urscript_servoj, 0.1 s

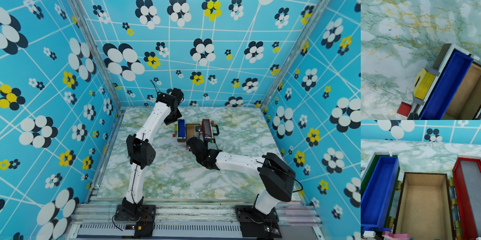R joints 55 98 60 2 44 26, 358 -11 161, 90 8 -42, 8 -100 0, 17. L joints -25 125 136 -84 -10 -52, 444 132 207, 32 3 -95, 45 -88 12, 0. Camera -118 69 883, 64 1 -77, 1 -100 -1
servoj([0.9608, 1.7189, 1.0535, 0.0412, 0.7607, 0.4557]) # right
rq_move(209) # right
servoj([-0.4413, 2.1849, 2.3805, -1.4702, -0.1688, -0.9100]) # left
rq_move(255) # left

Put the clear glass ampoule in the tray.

servoj([0.7600, 1.5749, 0.9574, 0.0584, 0.3977, 0.5991]) # right
rq_move(208) # right
servoj([-0.2962, 2.1154, 2.3283, -1.4688, -0.2600, -1.1083]) # left
